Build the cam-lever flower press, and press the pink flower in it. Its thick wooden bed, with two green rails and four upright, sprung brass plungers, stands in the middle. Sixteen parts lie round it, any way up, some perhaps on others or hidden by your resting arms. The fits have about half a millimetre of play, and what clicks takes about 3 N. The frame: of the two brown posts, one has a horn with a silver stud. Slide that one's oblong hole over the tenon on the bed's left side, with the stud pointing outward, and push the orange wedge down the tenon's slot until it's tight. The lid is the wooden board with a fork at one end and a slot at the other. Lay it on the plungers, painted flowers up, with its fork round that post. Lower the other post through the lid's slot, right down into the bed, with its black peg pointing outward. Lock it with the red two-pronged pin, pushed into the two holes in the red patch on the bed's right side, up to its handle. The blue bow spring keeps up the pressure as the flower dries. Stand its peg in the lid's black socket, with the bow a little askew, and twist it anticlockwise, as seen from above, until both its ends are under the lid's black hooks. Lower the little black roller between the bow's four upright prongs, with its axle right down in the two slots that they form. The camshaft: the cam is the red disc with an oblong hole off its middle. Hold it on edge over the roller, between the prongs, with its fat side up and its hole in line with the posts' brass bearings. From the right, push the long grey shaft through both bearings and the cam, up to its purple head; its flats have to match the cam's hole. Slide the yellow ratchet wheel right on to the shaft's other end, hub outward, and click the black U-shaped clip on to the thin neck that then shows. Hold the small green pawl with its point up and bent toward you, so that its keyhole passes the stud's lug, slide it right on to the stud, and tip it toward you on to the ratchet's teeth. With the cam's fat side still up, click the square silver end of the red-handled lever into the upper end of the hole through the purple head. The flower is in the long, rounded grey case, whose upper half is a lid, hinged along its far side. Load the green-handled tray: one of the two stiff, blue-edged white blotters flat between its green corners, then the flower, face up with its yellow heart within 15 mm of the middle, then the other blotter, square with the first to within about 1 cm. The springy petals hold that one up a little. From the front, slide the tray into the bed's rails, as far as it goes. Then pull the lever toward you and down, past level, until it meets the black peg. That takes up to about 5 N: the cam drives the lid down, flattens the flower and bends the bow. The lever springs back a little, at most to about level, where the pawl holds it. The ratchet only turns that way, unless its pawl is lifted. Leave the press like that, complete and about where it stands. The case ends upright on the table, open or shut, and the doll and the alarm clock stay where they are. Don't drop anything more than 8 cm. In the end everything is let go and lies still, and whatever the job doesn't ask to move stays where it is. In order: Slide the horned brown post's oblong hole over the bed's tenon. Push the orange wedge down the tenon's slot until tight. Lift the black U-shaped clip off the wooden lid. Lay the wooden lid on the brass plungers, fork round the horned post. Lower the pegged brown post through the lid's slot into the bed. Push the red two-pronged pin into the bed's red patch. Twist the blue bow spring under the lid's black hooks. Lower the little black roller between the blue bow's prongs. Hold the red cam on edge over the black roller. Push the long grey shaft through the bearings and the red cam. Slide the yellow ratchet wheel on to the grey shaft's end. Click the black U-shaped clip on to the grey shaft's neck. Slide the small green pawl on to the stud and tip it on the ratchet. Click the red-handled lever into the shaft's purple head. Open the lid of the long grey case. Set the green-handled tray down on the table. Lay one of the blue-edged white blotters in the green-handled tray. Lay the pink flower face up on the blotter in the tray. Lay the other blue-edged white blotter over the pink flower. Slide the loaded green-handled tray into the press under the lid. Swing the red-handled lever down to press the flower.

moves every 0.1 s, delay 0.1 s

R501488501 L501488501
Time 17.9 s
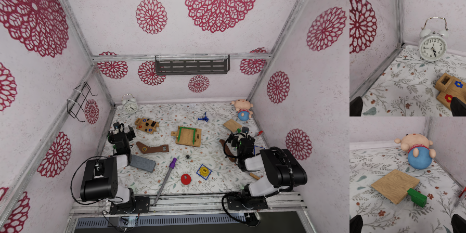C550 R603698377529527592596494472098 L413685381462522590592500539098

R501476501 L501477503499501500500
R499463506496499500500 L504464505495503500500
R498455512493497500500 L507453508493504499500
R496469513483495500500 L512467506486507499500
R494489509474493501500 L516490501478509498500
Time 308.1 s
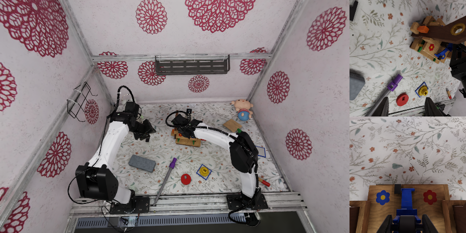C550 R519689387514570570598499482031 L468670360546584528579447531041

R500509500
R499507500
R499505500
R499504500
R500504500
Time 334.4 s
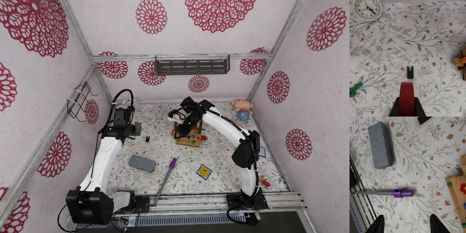C550 R500674357448585491540533586049 L445665369507574567600498492014

R497527492511474494500
R498526492511474494500
R498525491511474494500
R498526491510473494500
R498527490509473494500
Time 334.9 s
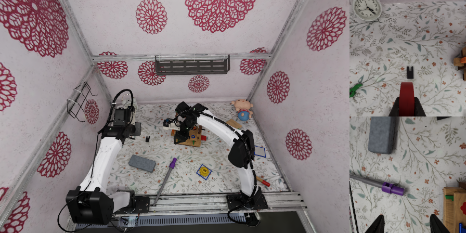C550 R499681354455589488511518598049 L445665369507574567600498492014

R499527490509473494500
R500526489508473494500
R501526488508473494500
R502526488508473494500
R503527489507473493500
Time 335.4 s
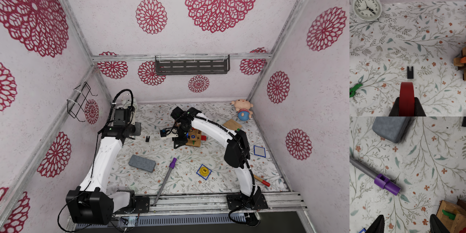C550 R497689351463592485478507597049 L445665369507574567600498492014

R502526489507472494500
R502526489506472494500
R503524488506472494500
R504523487505472494500
R505524487505472494500
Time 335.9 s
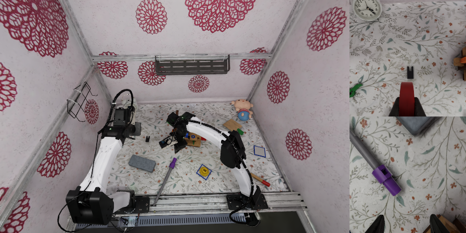C550 R496697348471594483447499585049 L445665369507574567600498492014

R506525486504472494500
R506525486503472494500
R506524487503474494500
R507519489502480494500
R507517490501482494500
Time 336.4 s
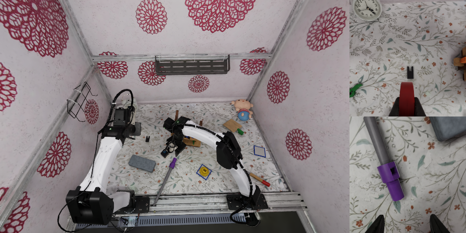C550 R496703345479596481423495563049 L445665369507574567600498492014

R507515491501484495500
R508516490500485494500
R508514490500487494500
R508515489500487494500
R508516489499487494500
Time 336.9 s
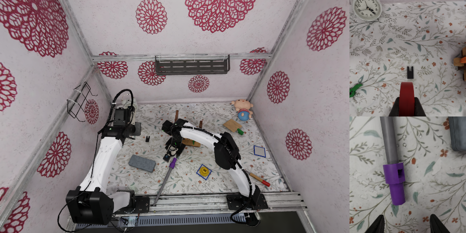C550 R496706344483597481413494548049 L445665369507574567600498492014

R508515490499490494500
R508512492498493494500
R508509494498497494500
R508508494498498494500
R507507494498499494500
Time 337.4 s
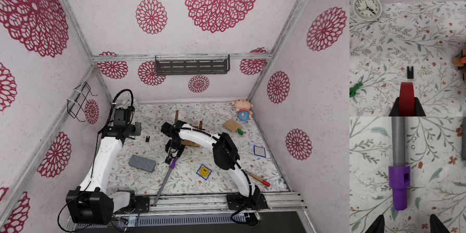C550 R496708343485597481409494540049 L445665369507574567600498492014

R507506494498500495500
R506505495498500495500
R504502497499500497500
R503500498
hold
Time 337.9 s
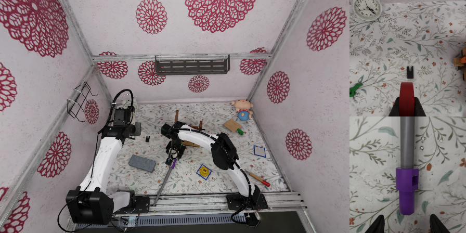C550 R498710342490597479408499540049 L445665369507574567600498492014

hold
R499498501
R498498501
R498498501
R499499500
R499499500
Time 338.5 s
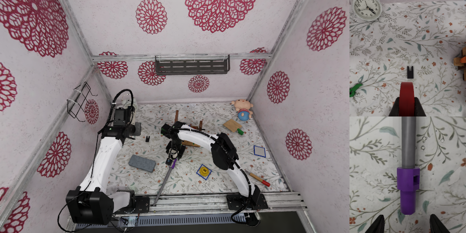C550 R498709342490597479408499540049 L445665369507574567600498492014

hold
R498509499
R497516498500501501500
R497521498
R498522498
R496519500
R497517500
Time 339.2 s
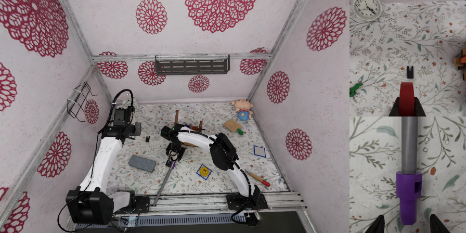C550 R498714341490597479408499539049 L445665369507574567600498492014

R498515499
R499515498
R499516498
R500517498
R500518497
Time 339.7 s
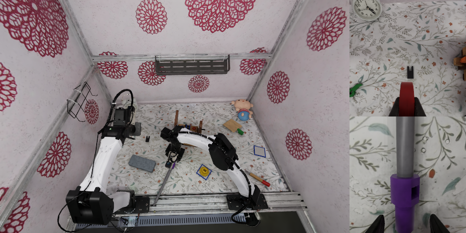C550 R497717341489597480408498539049 L445665369507574567600498492014

R500515498
R500512498
R500509499
R501508498
R502508498
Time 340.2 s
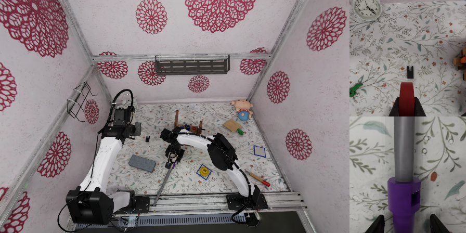C550 R497718341489597480408497539049 L445665369507574567600498492014

R502508498
R501507498
R500505499
R500502499
hold
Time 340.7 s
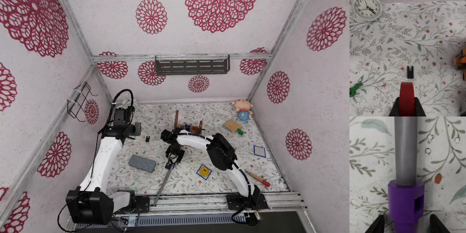C550 R497721340489597479409498540049 L445665369507574567600498492014

hold
hold
hold
R499499500499500501460
R499499500499500501460
R500499500500500500471
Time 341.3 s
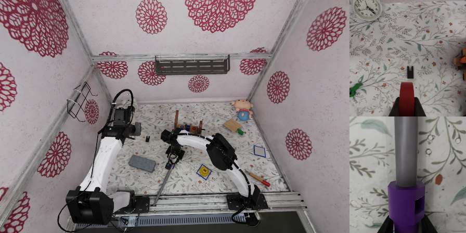C550 R497721340489597479409499540022 L445665369507574567600498492014

R500499500500500500479
R500499500500500500479
R500499500500500500479
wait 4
R502487503
R503474505500501500490
R506463515502502502490
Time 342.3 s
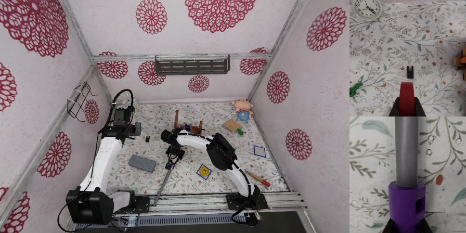C550 R497720340490597478409500540022 L445665369507574567600498492014

R508457522504503505490
R511463521504503504490
R514459526506504506490
R512453529509503508490
R508456525509502508490
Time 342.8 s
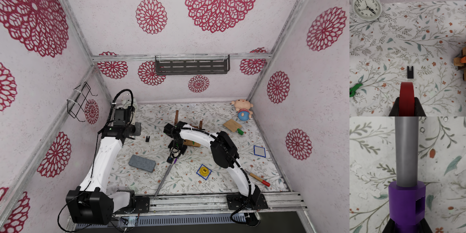C550 R501712347487597481411497546022 L445665369507574567600498492014

R510454528510502508490
R513454530511502508490
R512459525510501507490
R515456528511502507490
R516453530512502508490
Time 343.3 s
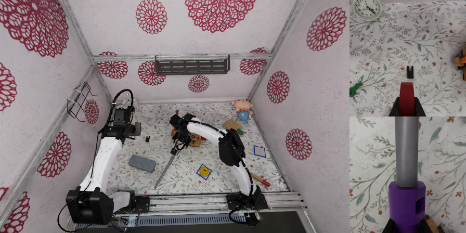C550 R506703356479597488414488550022 L445665369507574567600498492014

R513457526512502507490
R517454527513502507490
R519452527513503507490
R515457523512502506490
R519454525513503506490
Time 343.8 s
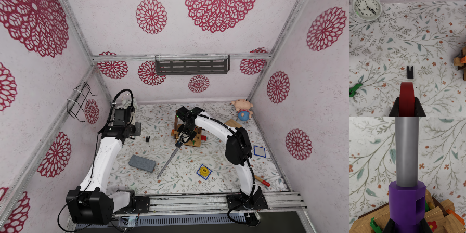C550 R512694365473596496418480554022 L445665369507574567600498492014

R521453526514503506490
R518457522513502505490
R522453523514503505490
R524451523515503505490
R521456519514502504490
